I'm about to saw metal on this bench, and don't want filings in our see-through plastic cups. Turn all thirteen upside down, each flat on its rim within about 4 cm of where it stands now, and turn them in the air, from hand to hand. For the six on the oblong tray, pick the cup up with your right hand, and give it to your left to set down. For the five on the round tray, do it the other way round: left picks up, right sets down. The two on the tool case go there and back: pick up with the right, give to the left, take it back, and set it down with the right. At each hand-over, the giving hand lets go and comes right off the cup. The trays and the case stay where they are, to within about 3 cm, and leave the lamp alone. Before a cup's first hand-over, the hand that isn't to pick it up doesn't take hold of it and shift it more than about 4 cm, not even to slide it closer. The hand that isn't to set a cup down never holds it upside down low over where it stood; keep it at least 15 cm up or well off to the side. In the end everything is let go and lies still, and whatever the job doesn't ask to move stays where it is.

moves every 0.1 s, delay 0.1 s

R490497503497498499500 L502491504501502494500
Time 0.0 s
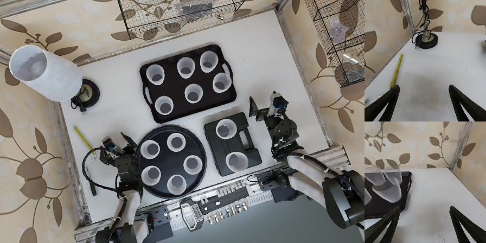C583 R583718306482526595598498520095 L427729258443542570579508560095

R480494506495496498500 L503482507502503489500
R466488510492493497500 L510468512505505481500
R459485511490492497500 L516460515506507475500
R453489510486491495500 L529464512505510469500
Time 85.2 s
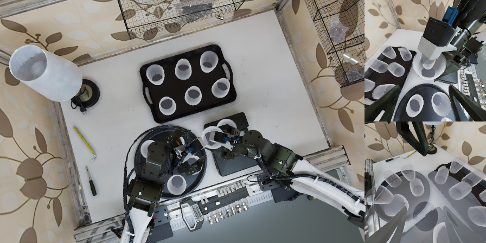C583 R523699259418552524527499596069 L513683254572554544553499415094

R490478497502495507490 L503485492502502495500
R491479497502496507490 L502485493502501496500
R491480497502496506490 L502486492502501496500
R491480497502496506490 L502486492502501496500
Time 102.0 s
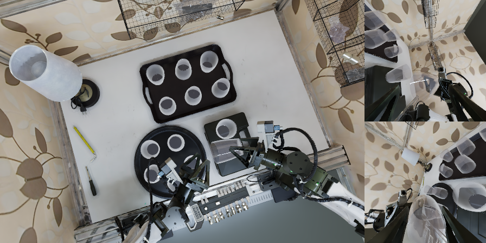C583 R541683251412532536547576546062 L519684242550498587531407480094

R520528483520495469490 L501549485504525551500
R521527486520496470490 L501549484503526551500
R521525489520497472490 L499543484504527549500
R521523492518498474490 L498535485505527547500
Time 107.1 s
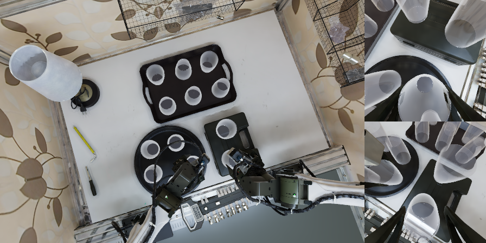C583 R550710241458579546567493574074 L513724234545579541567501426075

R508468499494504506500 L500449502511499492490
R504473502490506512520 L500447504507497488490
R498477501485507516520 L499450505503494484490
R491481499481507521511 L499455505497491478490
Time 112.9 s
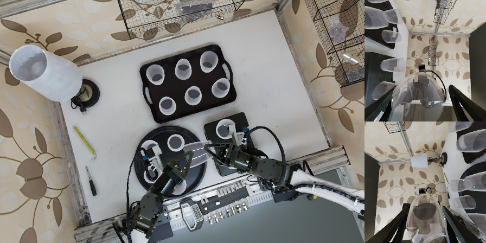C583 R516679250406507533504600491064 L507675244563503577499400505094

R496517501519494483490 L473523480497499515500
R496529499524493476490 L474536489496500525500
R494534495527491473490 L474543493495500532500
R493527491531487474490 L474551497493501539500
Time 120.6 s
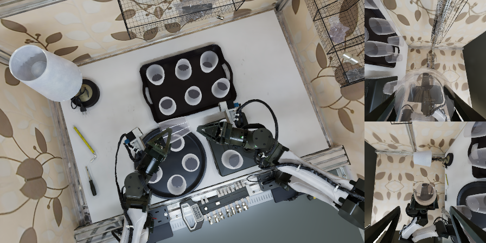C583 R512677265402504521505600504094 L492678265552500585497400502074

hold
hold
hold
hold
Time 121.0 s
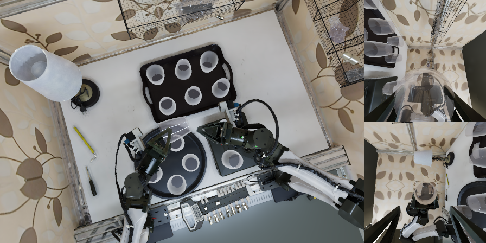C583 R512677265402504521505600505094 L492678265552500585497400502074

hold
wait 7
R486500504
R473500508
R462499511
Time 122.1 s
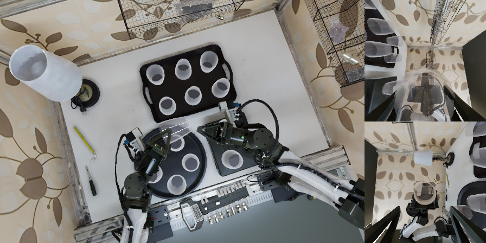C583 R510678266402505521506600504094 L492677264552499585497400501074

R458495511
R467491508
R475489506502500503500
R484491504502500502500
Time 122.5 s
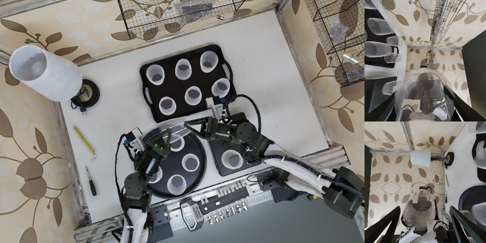C583 R500679270402506520507600503094 L492677264552499585497400501074

R487492501
R490494500501500502460
R491495499501499501460
R492496499501499501460
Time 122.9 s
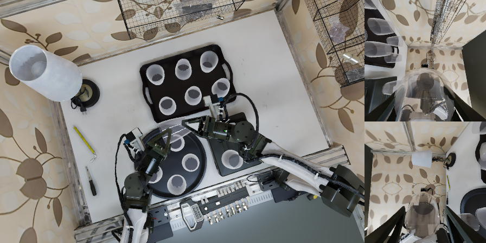C583 R499678270402504521505600504060 L492678264552500585497400502074

R492498499500499500460
R492498499500499500460
R493498499500499500460
R495499498 L501499499500501500522
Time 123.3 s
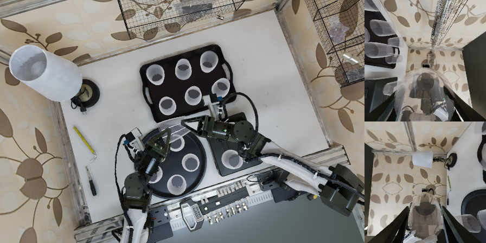C583 R498678271402504521505600505060 L492678265550500587497400502074

R496499497 L503499499500502500522
R497499497 L504499498500503500519
hold
R503498504
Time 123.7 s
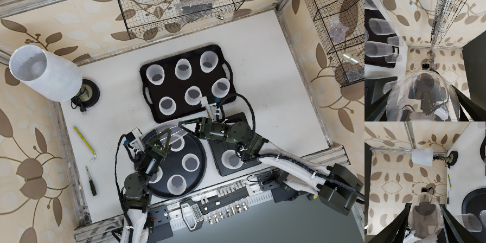C583 R496678269402505519506600505060 L493678264552500585497400502094

R503499504
R502498503 L496500497
R502498502 L493500492
R502498503504499499490 L486501481
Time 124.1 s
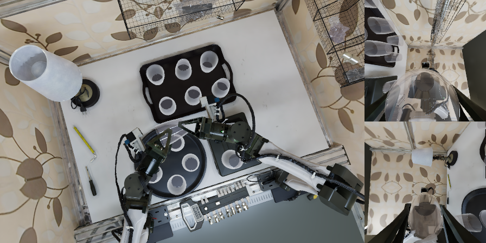C583 R496678269402505519506600505060 L493676263553499585497400500094

R501497504507498497490 L480506472
R499499503512495492490 L469511479496497500500
R496502500516492488490 L465512490495498500500
R490509492521489483490 L460514507494497499500
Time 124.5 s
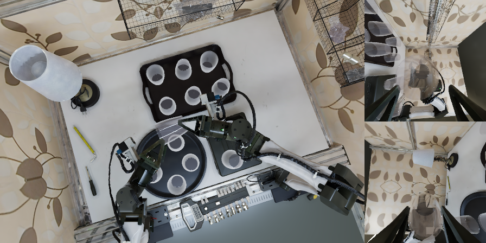C583 R496675271402506518509599513060 L484674256550495586498400496094

R485517487523487480490 L459515516493498498500
R479525481526485477490 L460508525494499498500
R476532477527484474490 L460496532498498498500
R473537470529482472490 L461485536502498499500
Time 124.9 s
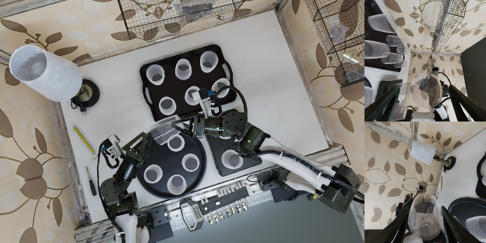C583 R490676269403520511523590538060 L469680264545503589496400505094

R473539469530482471490 L461484538502497499500
R475542471531482470490 L462487538501497498500
R476545473532483470490 L464489537501496498500
R479549474532483469490 L469492532500496498500
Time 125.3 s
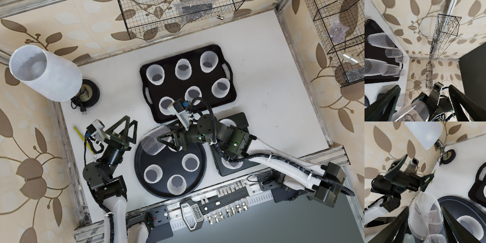C583 R479683260409541503532567567060 L458676277543501590496400503094

R482551475532483469490 L473494527499496498500
R486552477531484469490 L479495520499497498500
R489551478530484470490 L482498516499497497500
R493550481528485472490 L487502511498498497500
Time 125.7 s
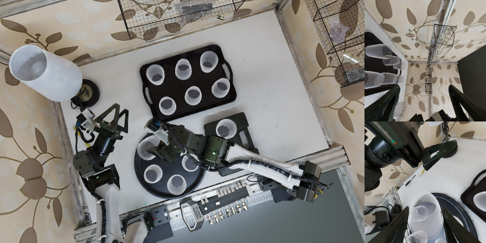C583 R471695252422562505533534588060 L452673284541500591497400501094

R496549483526486473490 L489504508497498497500
R500545487523489476490 L490502505498498497500
R502539490519490479490 L491501504498498498500
R506528494513493485490 L492503503498498497500
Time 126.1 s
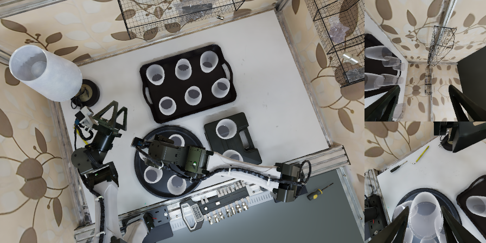C583 R467706247435575512526507596060 L452673285541500591496400502094

R507518497508496490490 L492503503498498498500
R507511499504498493490 L492503503498498498500
R505509498502498495490 L493502503498498498500
R503508496501498496490 L495502502
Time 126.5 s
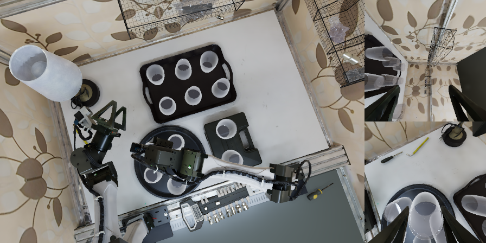C583 R468708248439578515523499597060 L450673285540500592495400502094

R503510496501498496490 L498502501
R502509496500499497490 L498503501
R501507496 L499502501
R501504497
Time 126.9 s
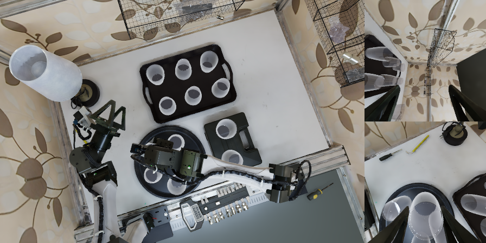C583 R469710247441579515522498597060 L450674286539501592494400503094

R501502498
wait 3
R499510500500500499490
R498518500500500498490
R496531501500500496490
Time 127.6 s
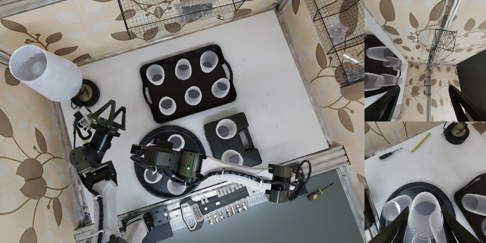C583 R469711247441580515522498598060 L450674286539501592494400504094

R494541502500500495490
R494543502500500496490
R494540502501500497490
R494528502
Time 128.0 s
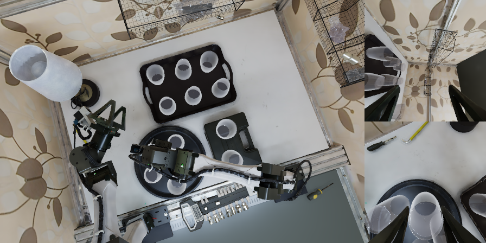C583 R469725247447584514522497598060 L450674286539501592494400504094

R492518502501500500490
R493510501
R495507501
R496507501501500500514
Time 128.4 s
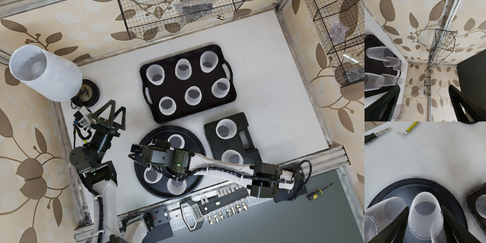C583 R467728247447584515522496597060 L450674286539501592494400504094

R497507501501500500513
R498507501500500499512
R498504501
R498502501
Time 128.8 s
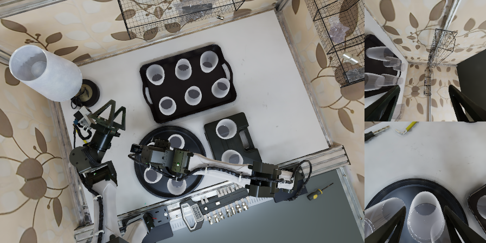C583 R467730247448584515522496597072 L450674286539501592494400504094

R498500500
R499491500 L506504500501502499500
R500483500 L512508500502504498500
R504473499 L521514500503507497500
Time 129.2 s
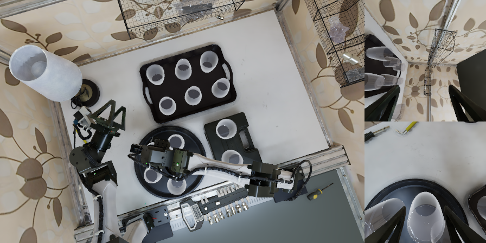C583 R466728247447583515522496597072 L450673286539500592494400502094

R509468498 L528522500502509496500
R517462499500502502500 L535528499501511495500
R523453501501504506500 L536526498501511496500
R528447515502507511522 L536522497501511498500
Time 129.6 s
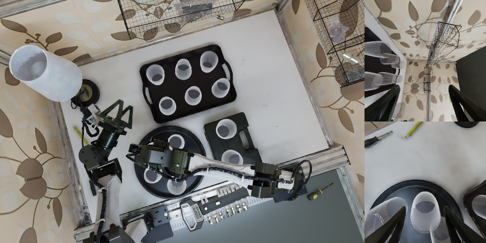C583 R469723247448584516523496597072 L458680287546497589491400501094

R528447529502511515522 L535519496500510499500
R525456550503514518511 L529516494499509501500
R524466569503518518500 L524516494498508501500
R521475583504520517500 L516515493497506502500
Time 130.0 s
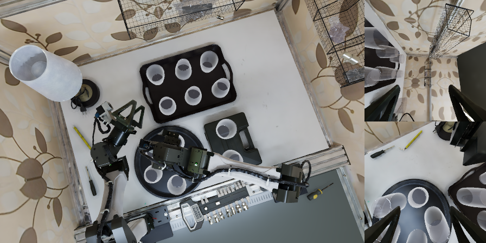C583 R477711257440576523532497595094 L466682287553496585491400501094

R518478588505520517500 L512515493496505503500
R512480589506519517500 L508514493495504504500
R508483589507519516500 L506512492495503504500
R498491588507519514500 L508508493496503503500
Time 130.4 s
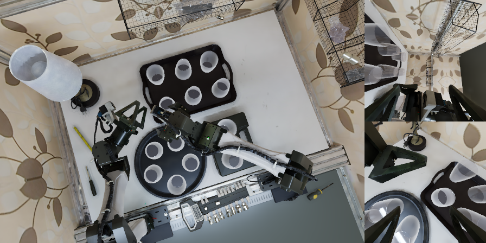C583 R483708286437567540552498585094 L467685287555500584493400504094

R488502587506519511500 L511504493498503502500
R483509581505518509500 L514503495499503501500
R483512575505518507500 L516503497
R487513563505516506500 L515503498501502500500
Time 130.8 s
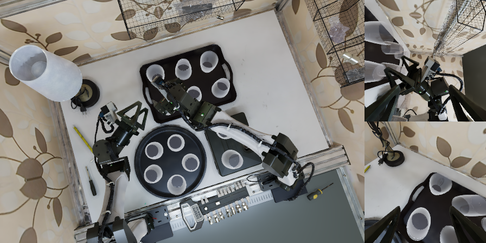C583 R477713312441560554566498575094 L469685286557502582494400506094

R490515555505515504500 L513503498
R497509536503510503500 L509503498
R502502522502507503500 L506505498
R506495512501505502500 L505506497
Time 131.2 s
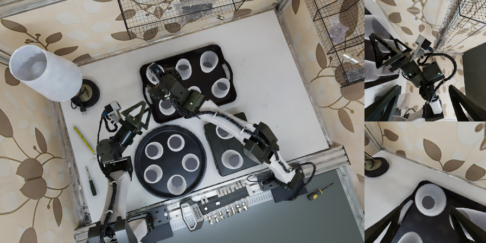C583 R474720323446558561573496568094 L471685287557501582495400504094

R505491509501504503500 L504506497
R504490509501503503500 L504506497
R504491508501503503500 L505507497
R503491508501503503500 L504507497
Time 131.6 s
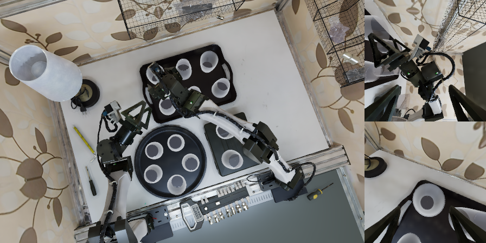C583 R474720324446557562574496567094 L472685286557500582495400504094

R502491506501502503500 L503506497
R501492504 L501503499
R499494501
R499495499
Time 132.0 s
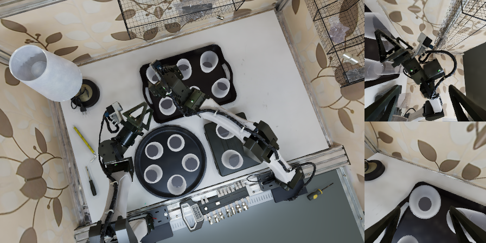C583 R475719326447556563575497566094 L472686286557501582494400505094

R499496499
R500496499
R500496499
R500497499
R500497499
R500497499
R500497498
R500497499
R500497499
R500498499
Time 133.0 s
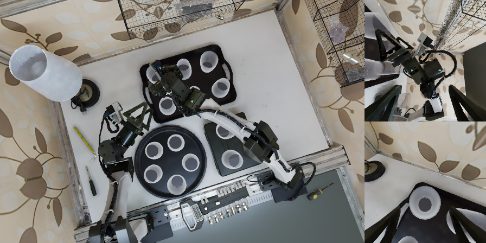C583 R475718326447556564575498566094 L472686286557501582494400505094

R500498499
hold
hold
R500502499
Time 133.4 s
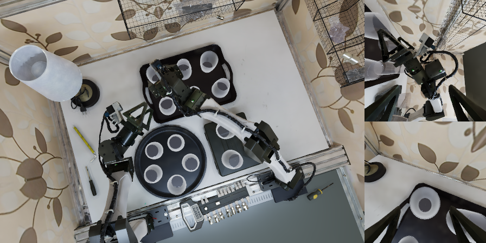C583 R475717326446555564575498566094 L472686286557501582494400505094

R500503499
R500503499
R498508505
R495514510
R490523514
R486535518
R488552515498500496500
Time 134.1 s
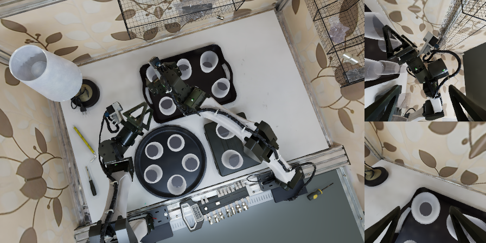C583 R472713329444551565576499566094 L472686286557501582494400505094

R491560511497500494500
R495553506497500494500
R496539505498500496500
R497528504
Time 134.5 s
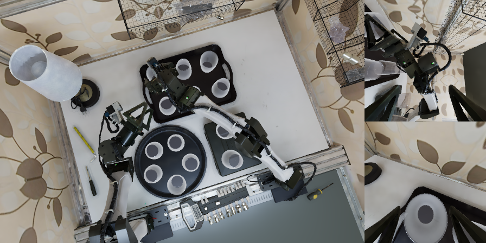C583 R470725331446554564575498566094 L472686286557501582494400505094

R497523504
R498524503499500498460
R499527503499500497460
R500528502498500497460
